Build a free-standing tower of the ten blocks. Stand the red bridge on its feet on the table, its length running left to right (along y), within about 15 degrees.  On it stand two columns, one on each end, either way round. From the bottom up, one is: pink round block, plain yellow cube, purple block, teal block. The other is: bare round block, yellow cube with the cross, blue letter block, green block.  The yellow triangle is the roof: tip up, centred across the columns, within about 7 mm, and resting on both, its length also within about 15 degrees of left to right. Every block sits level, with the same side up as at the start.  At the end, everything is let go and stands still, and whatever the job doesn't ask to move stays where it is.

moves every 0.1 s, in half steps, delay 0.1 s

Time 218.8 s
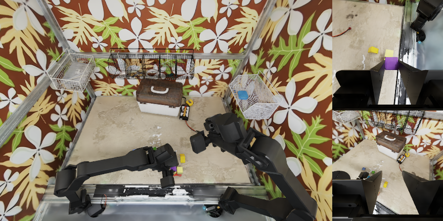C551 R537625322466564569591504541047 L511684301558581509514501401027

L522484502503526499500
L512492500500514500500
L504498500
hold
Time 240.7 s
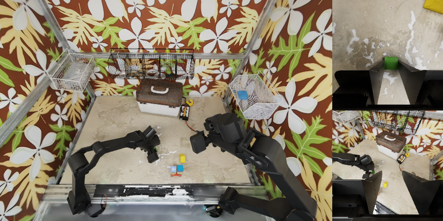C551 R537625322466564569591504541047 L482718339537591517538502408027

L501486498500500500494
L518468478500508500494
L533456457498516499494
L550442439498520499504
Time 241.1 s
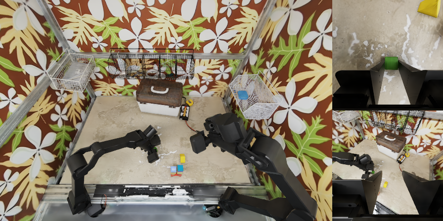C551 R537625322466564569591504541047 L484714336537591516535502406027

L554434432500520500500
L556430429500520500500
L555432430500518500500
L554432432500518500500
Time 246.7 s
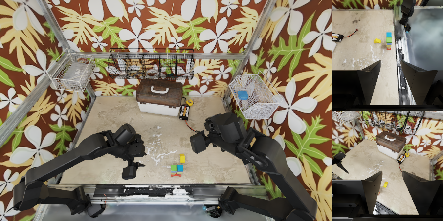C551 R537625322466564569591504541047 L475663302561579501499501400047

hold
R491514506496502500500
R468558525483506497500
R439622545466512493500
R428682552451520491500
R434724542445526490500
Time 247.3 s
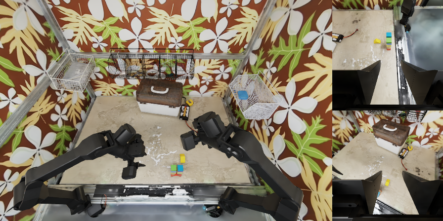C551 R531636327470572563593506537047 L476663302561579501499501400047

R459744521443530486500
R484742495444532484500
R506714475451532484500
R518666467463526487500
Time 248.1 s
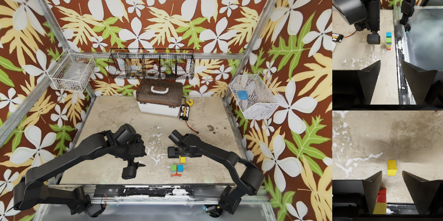C551 R525706327499598517600501500047 L476663302561579501499501400047

hold
hold
R500510500
R502522501
R502528501
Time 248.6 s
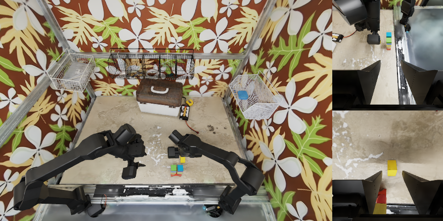C551 R525707327498598518600502500047 L476663302561579501499501400047

R502528501
R502528501
R502528501
R500530500
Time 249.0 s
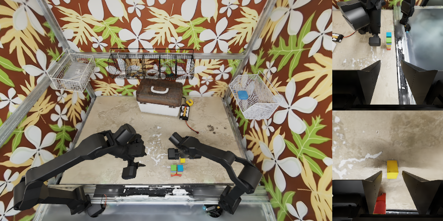C551 R525712327498598518600502500047 L476663302561579501499501400047

R500528500
R500520500501500498487
R500512500501500498487
R500504500500500500483
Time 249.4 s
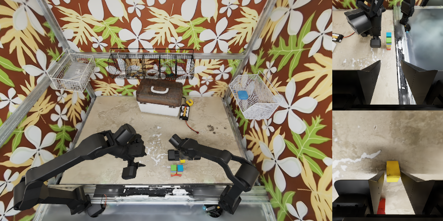C551 R525717327499598518600501500034 L476663302561579501499501400047

R501502498498500499489
R500490500500500500493
R500478500500500500494
R500454500500500500494
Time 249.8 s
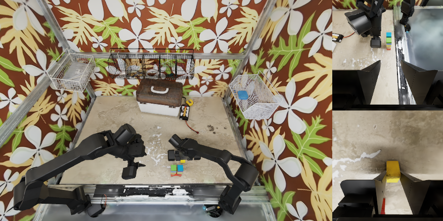C551 R525717327499598517600501500027 L476663302561579501499501400047

R502436501500500500494
R502414501500500500504
R501404498
R497432493502484501500
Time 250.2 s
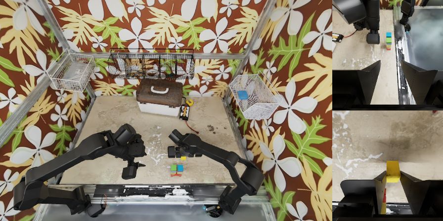C551 R525702327499598517600501500027 L476663302561579501499501400047

R493468489500468500500
R491484485500458500500
R489480484501458498500
R490478482501458498500
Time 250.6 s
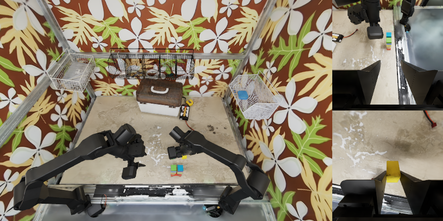C551 R524695325495598517598501521027 L476663302561579501499501400047

R491478480500460500500
R491478480500460500500
R488478481500458500500
R488478481500458500500
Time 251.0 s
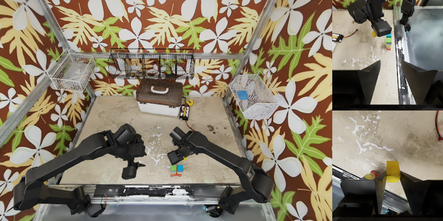C551 R523691321491598515590501544027 L476663302561579501499501400047

R490478482502460501500
R493478481500460500500
R491478480501460498500
R491480480501458498500
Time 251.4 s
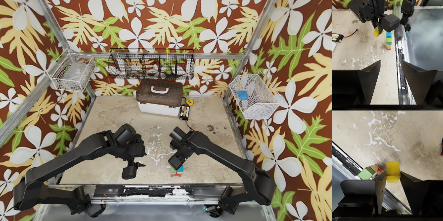C551 R521686317487598511571501570027 L476663302561579501499501400047

R491480480501458498500
R490478482500460500500
R490478482500460500500
R491478480500458500500
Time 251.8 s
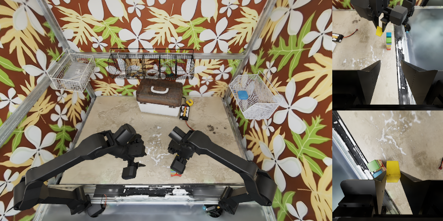C551 R519683314485599508552501586027 L476663302561579501499501400047

R491478480502458501500
R491480480502460501500
R490478482500460500500
R493482484501464498500
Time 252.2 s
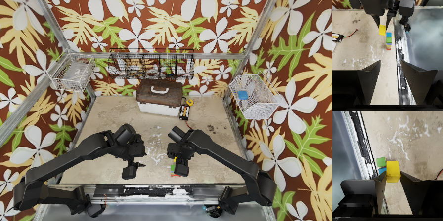C551 R517678310482598503523501597027 L476663302561579501499501400047

R496488488501468498500
R496496495500482500500
hold
hold
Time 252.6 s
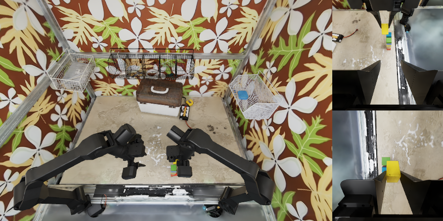C551 R517676308482598499504501600027 L476663302561579501499501400047

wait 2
R498508496
R495518490
R495522485
R494520487
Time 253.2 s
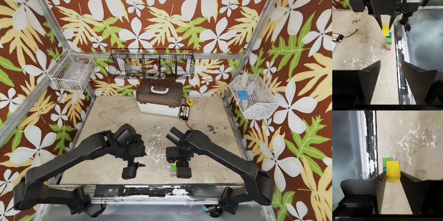C551 R516678306482598499505502600027 L476663302561579501499501400047

R496522488
R495522490
R496524491
R495524492
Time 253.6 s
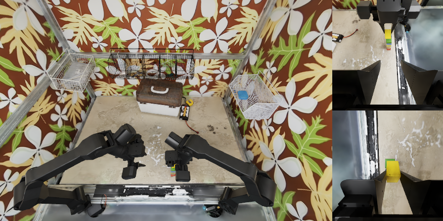C551 R515682304482598499505502600027 L476663302561579501499501400047

R499522494
R498518496
R498512499
R500508500
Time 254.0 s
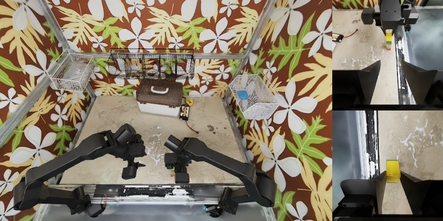C551 R515686303482598499505501600027 L476663302561579501499501400047

R501506498501500498514
R500502500500500500507
R500498500500500500516
R500494500500500500508
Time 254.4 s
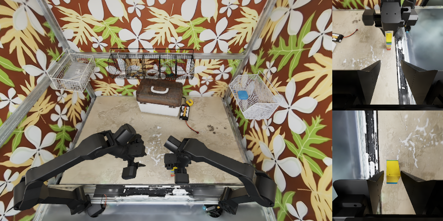C551 R515687303483598500505501600039 L476663302561579501499501400047

R501462498500500500508
R503434499
R500450500
R501484498
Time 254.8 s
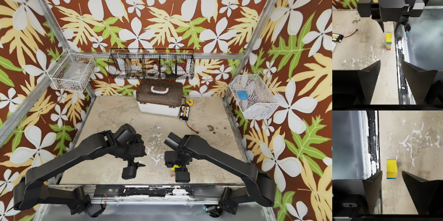C551 R515679303483598500505501600046 L476663302561579501499501400047

hold
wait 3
R525484487500510500500
R547466473500520500500
R568452462500528500500
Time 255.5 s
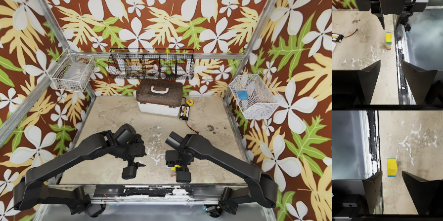C551 R517676302482598500509501600046 L476663302561579501499501400047

R578446457498528499500
R563456466500524500500
R545468473500518500500
R521484489500510500500
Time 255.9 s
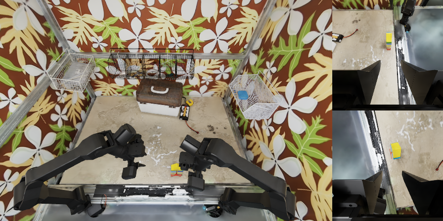C551 R530666294483599503526501596046 L476663302561579501499501400047

R507494497
hold
hold
hold
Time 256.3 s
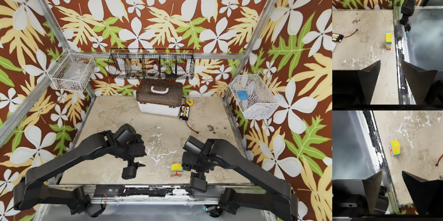C551 R532665293483599504530501595046 L476663302561579501499501400047

hold
hold
hold
hold
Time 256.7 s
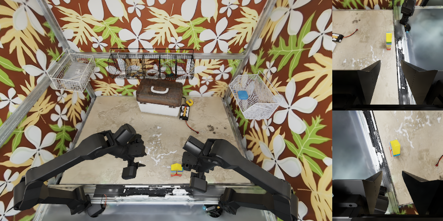C551 R532665293483599504530501595046 L476663302561579501499501400047

hold
hold
hold
hold
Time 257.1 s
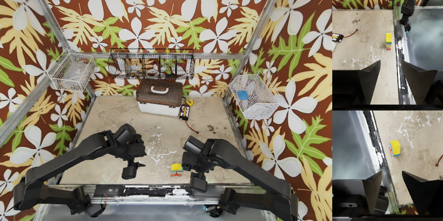C551 R532665293483599504530501595046 L476663302561579501499501400047

hold
hold
hold
hold
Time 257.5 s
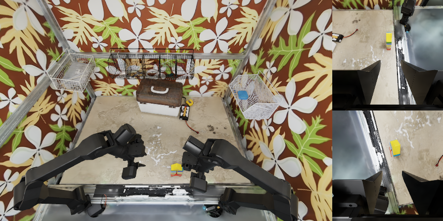C551 R532665293483599504530501595046 L476663302561579501499501400047

done
